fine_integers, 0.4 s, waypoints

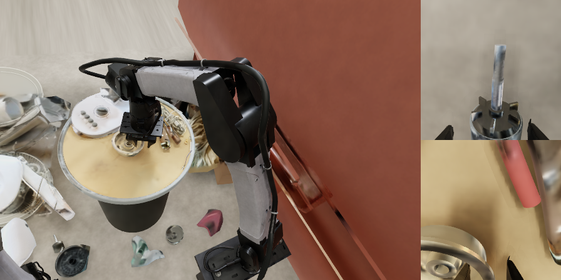R 377 -90 529, -1 0 -100, -41 -91 1, 28. L 177 302 33, 10 13 -99, 22 -97 -10, 62. Camera -1 25 1136, 44 -41 -80, -42 -88 22
37673,-8989,52877,30668,-6524,-89,2828,17733,30225,3287,-30011,-3199,-1770,6233

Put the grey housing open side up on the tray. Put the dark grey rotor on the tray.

37627,-9039,55870,30680,-6437,-122,2912,18506,30346,5960,-29973,-3199,-2092,6478
